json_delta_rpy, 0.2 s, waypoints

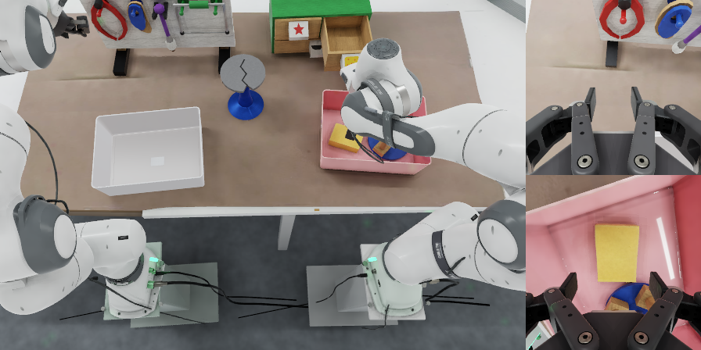R 376 -276 108, 0 -1 -100, 93 -36 0, 84. L 527 483 343, 49 4 -87, 8 -100 0, 44. Camera -192 -12 1110, 38 1 -92, 0 -100 -1

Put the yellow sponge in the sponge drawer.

{"right": {"position": {"x": 6.5, "y": 0.9, "z": -32.8}, "rotation": {"roll": 0.1, "pitch": -0.3, "yaw": 0.0}}, "left": {"position": {"x": 0.2, "y": 0.1, "z": 0.1}}}
